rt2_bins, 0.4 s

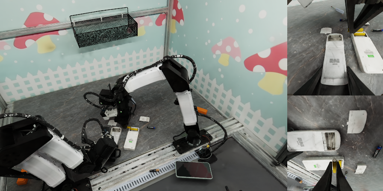R 202 -23 54, 2 -1 -100, 81 -58 2, 9. L 141 77 14, 69 -47 -56, -57 -82 -1, 52. Camera -416 156 759, 71 -33 -63, -43 -90 -1

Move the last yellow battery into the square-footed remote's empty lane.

0 117 105 122 143 118 128 255 128 128 128 128 128 128 222
